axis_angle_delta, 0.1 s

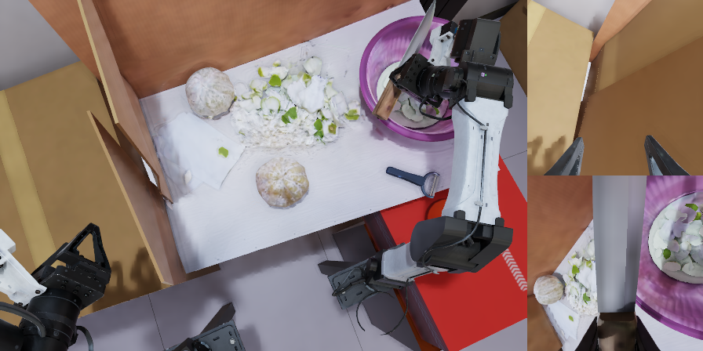R 369 -404 229, 53 9 -84, -61 -65 -45, 30. L 268 225 443, 76 -28 -58, 7 -86 51, 59. Camera 151 -2 999, 18 -8 -98, -40 -92 0

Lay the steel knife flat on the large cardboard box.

right position: -1.1 5.7 5.9; rotation: 0.67 -0.64 0.36 9.9; gripper: 0.0
left position: -1.1 -2.2 4.9; rotation: -0.93 -0.37 0.04 13.9; gripper: 5.8
